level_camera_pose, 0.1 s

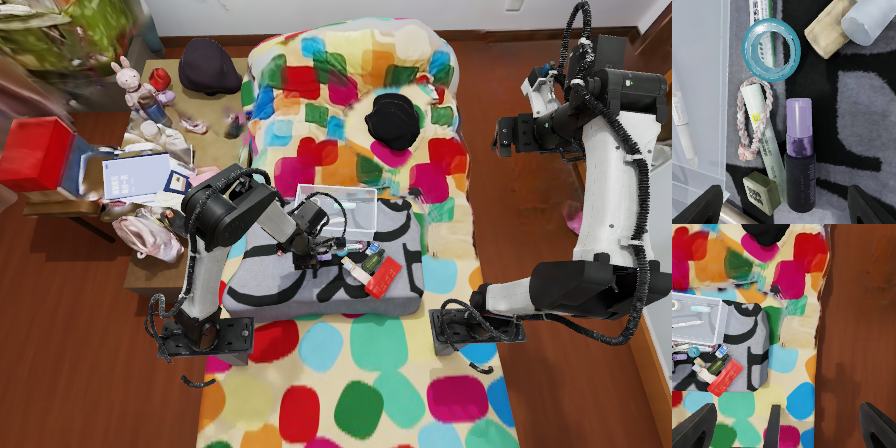R 354 522 462, -3 88 47, 100 0 6, 94. L -73 942 428, 19 95 23, 6 22 -97, 80. Camera 996, 0 88 48, 100 0 0
R588631366497588547600500506094 L482735357519595523506522403080

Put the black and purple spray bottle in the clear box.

R588630366 L481735356518596523506522403079
